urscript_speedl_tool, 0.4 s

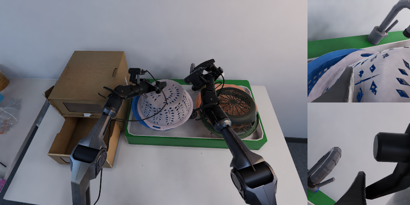R 189 567 606, 11 12 99, 69 -73 1, 67. L -33 641 606, 65 41 63, 76 -38 -53, 99. Camera 889, -5 79 61, 100 6 0

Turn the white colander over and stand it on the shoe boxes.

speedl(in_tool([0.000, 0.000, 0.000, 0.00, 0.00, 0.00]), a=5) # right
rq_move(85) # right
speedl(in_tool([0.003, 0.002, -0.001, 0.00, 0.00, -0.01]), a=5) # left
rq_move(1) # left
